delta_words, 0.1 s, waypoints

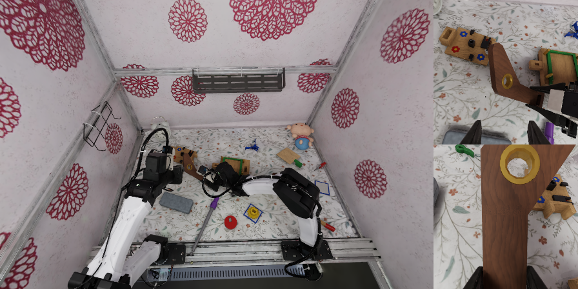R -73 806 454, -75 52 41, 37 -18 91, 36. L -176 657 411, 21 68 70, 98 -17 -14, 42. Camera 891, -1 77 64, 100 1 0

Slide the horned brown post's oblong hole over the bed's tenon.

R right 17 up 65 near 10 tipaway 2 cw 2 tipleft 16 close 36 L right 41 up 6 away 1 tipaway 9 cw 4 tipright 9 open 1
